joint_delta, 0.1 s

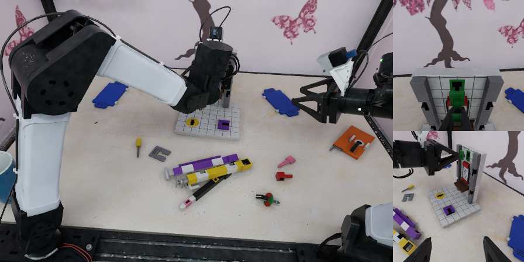R joints -15 74 42 -15 -64 -44, 318 -233 193, 52 79 -31, 84 -55 0, 59. L joints -47 113 71 29 -42 -9, 445 -19 197, 98 -9 -16, -9 -100 0, 10. Camera -193 5 543, 72 2 -69, 5 -100 3

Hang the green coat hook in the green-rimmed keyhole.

R500500500500500500501 L509516519505508507490
